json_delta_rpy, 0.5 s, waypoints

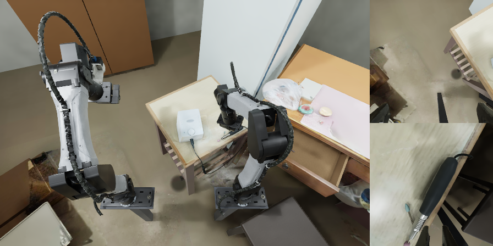R 292 -221 63, 3 -30 -95, -48 -84 25, 16. L 274 283 308, 48 3 -88, 2 -100 -3, 93. Camera -171 6 835, 54 -1 -84, 0 -100 1

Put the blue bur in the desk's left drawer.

{"right": {"position": {"x": 18.0, "y": 25.4, "z": -5.8}, "rotation": {"roll": -0.3, "pitch": 0.0, "yaw": 8.8}, "grip": 0.18}, "left": {"position": {"x": -0.1, "y": -0.2, "z": 0.1}}}
